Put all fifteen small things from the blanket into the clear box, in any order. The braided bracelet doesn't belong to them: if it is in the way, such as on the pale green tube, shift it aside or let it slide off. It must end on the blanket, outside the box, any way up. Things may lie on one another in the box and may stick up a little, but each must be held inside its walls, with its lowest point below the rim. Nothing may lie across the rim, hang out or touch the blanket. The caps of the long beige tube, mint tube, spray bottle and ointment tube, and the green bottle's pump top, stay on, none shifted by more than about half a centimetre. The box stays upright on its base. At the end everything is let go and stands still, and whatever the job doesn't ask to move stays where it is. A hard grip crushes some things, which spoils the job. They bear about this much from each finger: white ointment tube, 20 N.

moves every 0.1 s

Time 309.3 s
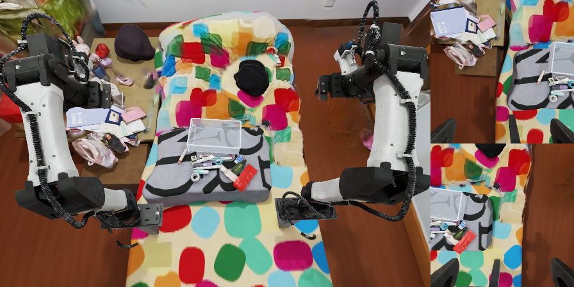C561 R585631369496588547600500507094 L409632358496589546600502505094

L515501497499500500464
L529502494498500500464
L541503491498499500480
L528501488498497500500
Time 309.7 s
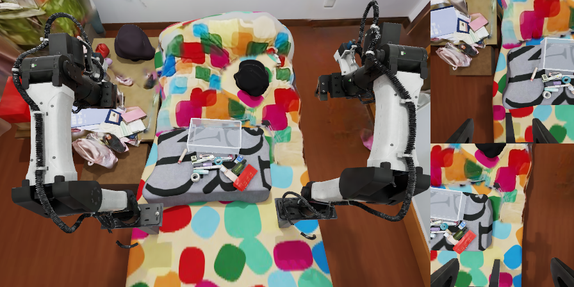C561 R585631369496588547600500507094 L419633359499590544600501499058

L524502484499494500500
L525504483498493500500
L535508482497494500500
L524505485498494500500
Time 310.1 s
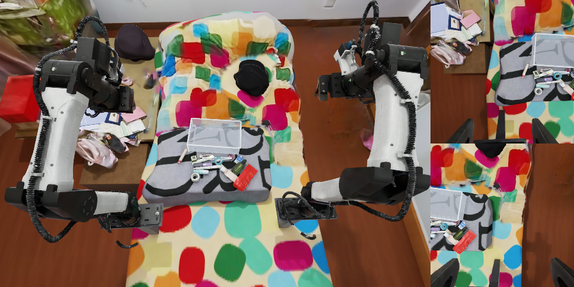C561 R585631369496588547600500507094 L431635356500590543600500498058

L520509485498492501500
L520512484498492501500
L529515483498494501500
L519509488499494501500
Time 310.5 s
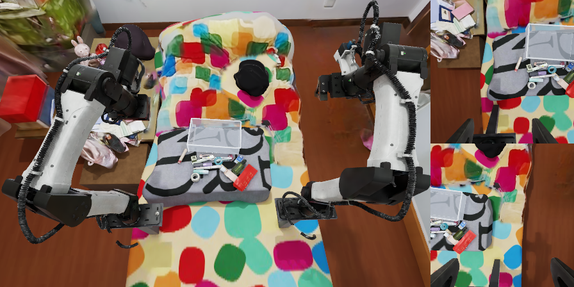C561 R585631369496588547600500507094 L441640352500592538600501498058

L516510491500492501500
L518514492501492501500
L525522491500494501500
L519515496501495500500
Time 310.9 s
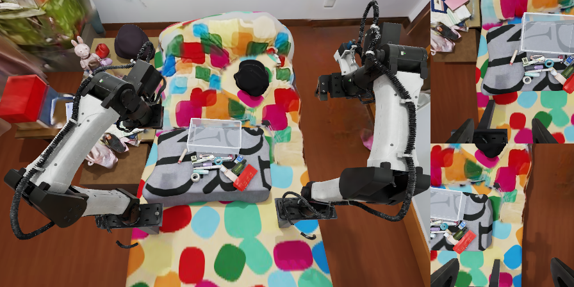C561 R585631369496588547600500507094 L449646348498594535600502499058

L516516500502493500500
L518521501502494500500
L523531499501495501500
L518523501501496500500
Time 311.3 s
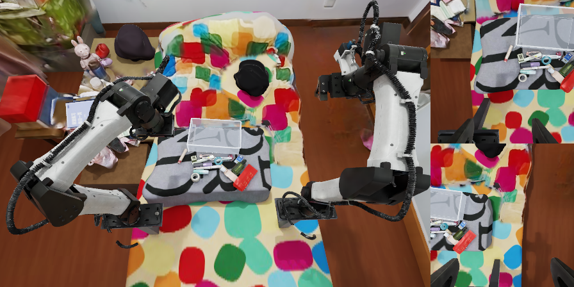C561 R585631369496588547600500507094 L456654345498594533600502501058

L516523504502495500500
L516526505502495500500
L519535502501496500500
L515527503501497500500
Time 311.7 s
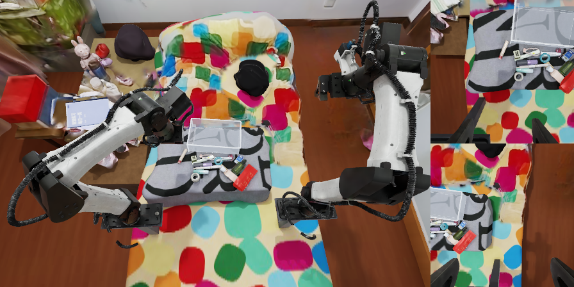C561 R585631369496588547600500507094 L461663344497595531600502502058

L514527504502496500500
L514529505502496499500
L516538502500497500500
L512529503
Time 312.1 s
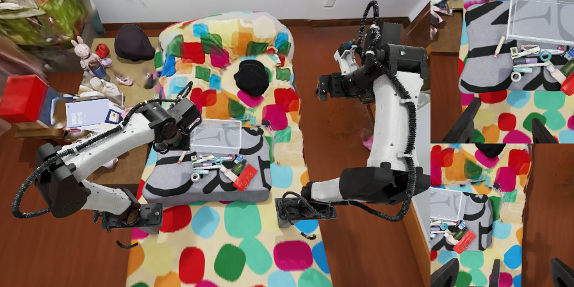C561 R585631369496588547600500507094 L465674344497596529600502504058

L512529504501497500500
L513532503502498499500
L513541501500498499500
L509531501
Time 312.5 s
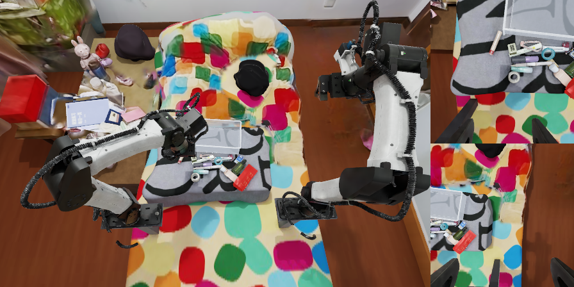C561 R585631369496588547600500507094 L468685343496596527600503504058

L510530503
L512533503501498498500
L512543500499499499500
L508533500
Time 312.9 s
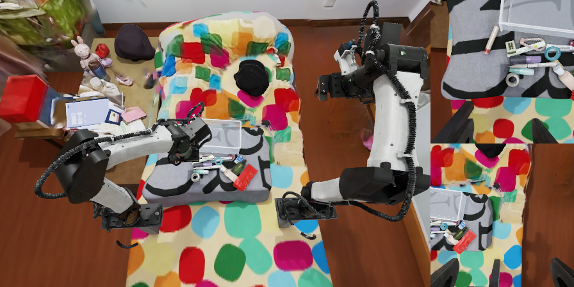C561 R585631369496588547600500507094 L470696343495596526600504505058

L509532501499499498500
L510533502500499497500
L509543500498499498500
L506534498
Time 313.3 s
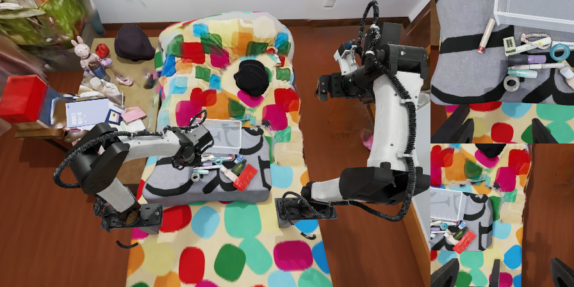C561 R585631369496588547600500507094 L471707343495597524600504505058

L508533500499499497500
L509534501500499497500
L507542500498499498500
L505535498
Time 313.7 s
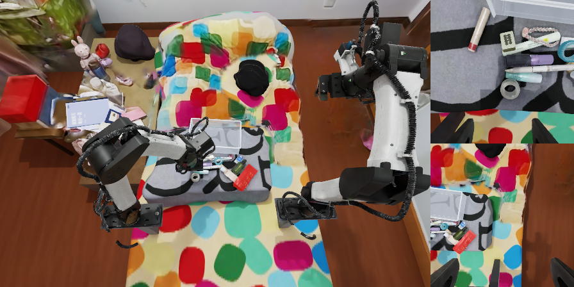C561 R585631369496588547600500507094 L473718343496597522600503505058

L506528499
L506523500500499497500
L504523499
L502522496
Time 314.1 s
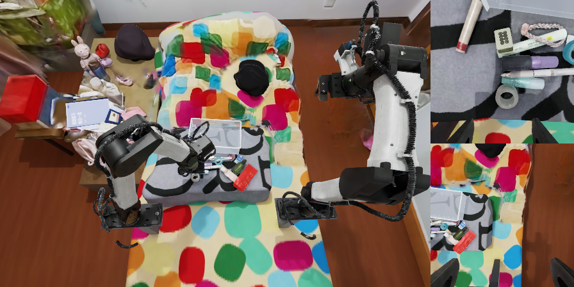C561 R585631369496588547600500507094 L474725343497598522600501506058

L501518497498500499500
L501515497
L500514496
L498514495
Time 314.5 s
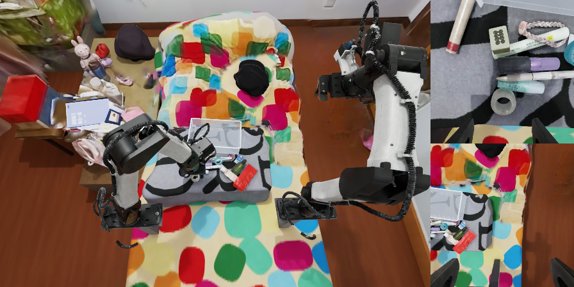C561 R585631369496588547600500507094 L475729343499598522600500506058

L497514495
L497514495497500501500
L497511495
L497508495
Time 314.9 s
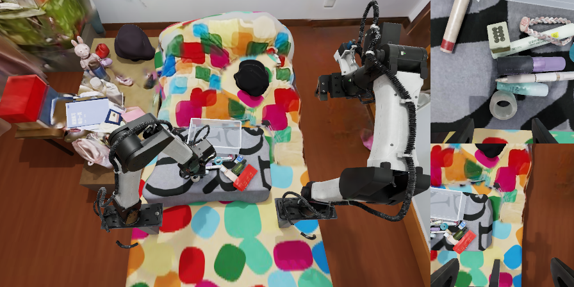C561 R585631369496588547600500507094 L475731343499598521600499506058

L498506496
L497505496
L496505495
L497504496
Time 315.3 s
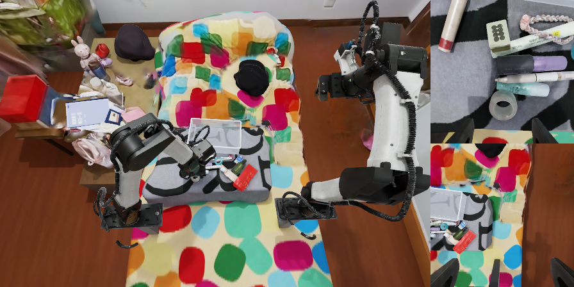C561 R585631369496588547600500507094 L475732343499598521600500506058

L497503497
L497502497
L498501498
L499500498
L499500499
hold
L500505498
L501508498
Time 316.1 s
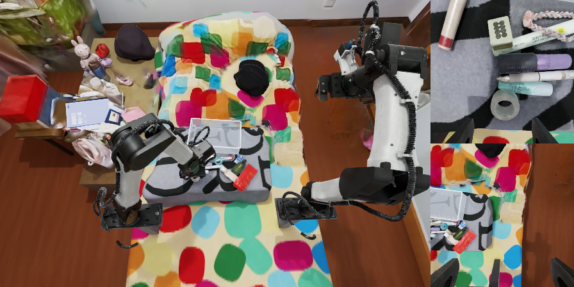C561 R585631369496588547600500507094 L475733342498598519600501506058

L501510497
L504509498
L506508499
L507508500
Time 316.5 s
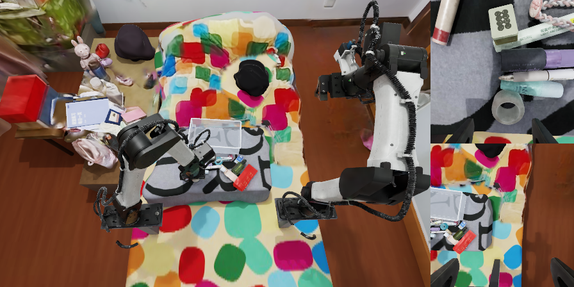C561 R585631369496588547600500507094 L474736341497598518600502505058

L506508500
L505505501
L505502502
L504500502
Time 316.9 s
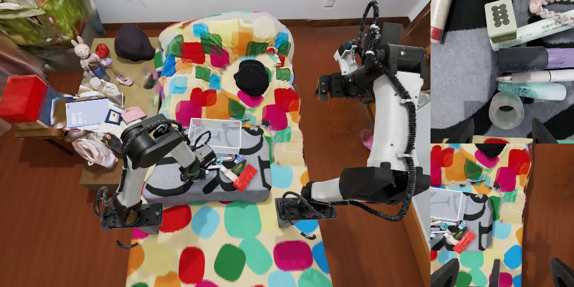C561 R585631369496588547600500507094 L475738340497598518600502505058

L504499502
L503500501
L503500501
L502500501
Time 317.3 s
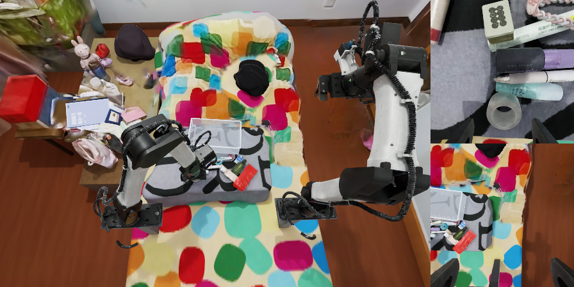C561 R585631369496588547600500507094 L475738341498598519600501506058

hold
hold
hold
hold
L500505500
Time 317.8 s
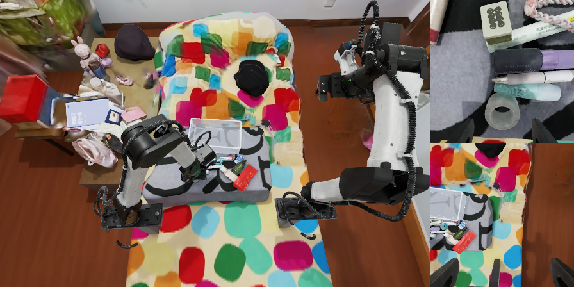C561 R585631369496588547600500507094 L476738341499598519600500506058

L500509500
L500511500
L501510502
L502508503
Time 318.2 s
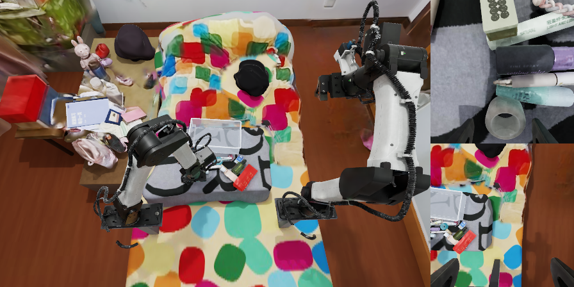C561 R585631369496588547600500507094 L475742340498598518600501506058

L502506504
L502506503
L502506503
L502504503
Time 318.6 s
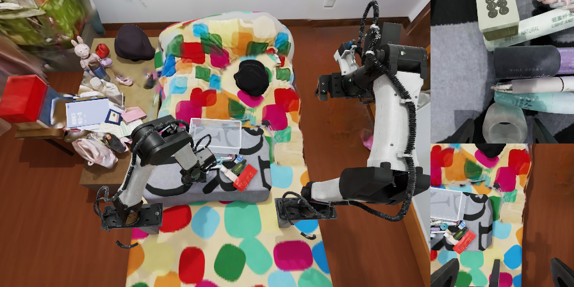C561 R585631369496588547600500507094 L475744340498598519600501506058

L502502503
L502500503
L502499503
L501499503
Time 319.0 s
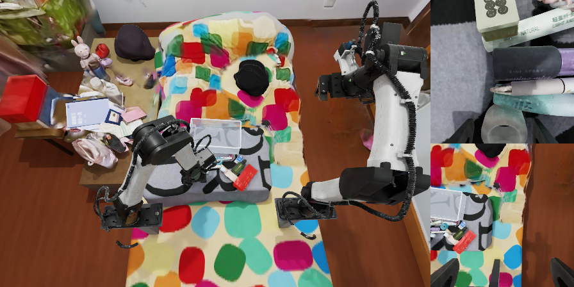C561 R585631369496588547600500507094 L475745340498598519600501506058

L501499502
L501499502
L501500502
L501499502
L501499502
L501500502
L501500502
L501499502
L501500502
L501500502501499500470
L501500502501499500470
L500500502501500500484
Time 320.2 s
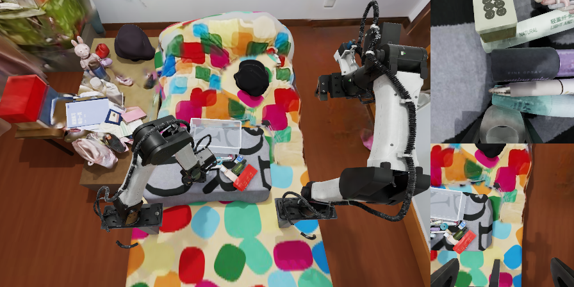C561 R585631369496588547600500507094 L476745340498598519600500506038

L500500501501500501490
L500500501500500501490
L500500500500500501490
hold
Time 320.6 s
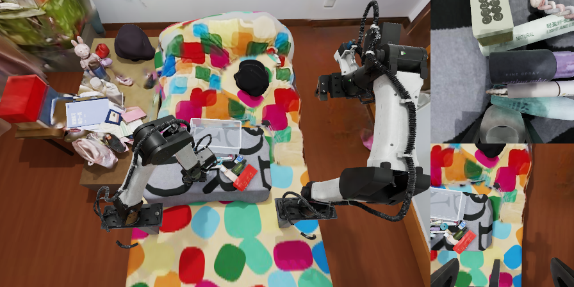C561 R585631369496588547600500507094 L476745341499598520600500506038

L498500498
L498500498
L499500498
hold
L501490500
L502480502
L501458502
